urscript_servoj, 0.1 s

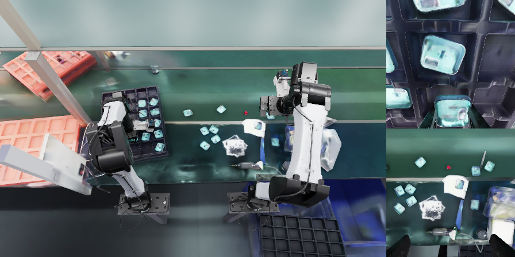R joints -12 78 96 -84 -6 -11, 277 -273 305, 44 1 -90, 0 -100 -1, 95. L joints 14 99 67 -60 0 92, 284 300 68, -4 -1 -100, -98 -21 4, 37. Camera -150 35 929, 49 -2 -87, -1 -100 1
servoj([-0.2181, 1.3536, 1.6828, -1.4578, -0.0965, -0.1935]) # right
rq_move(0) # right
servoj([0.2421, 1.7325, 1.1767, -1.0535, 0.0040, 1.6002]) # left
rq_move(155) # left

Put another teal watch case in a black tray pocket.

servoj([0.2581, 1.7448, 1.1964, -1.0254, 0.0019, 1.6427]) # left
rq_move(255) # left
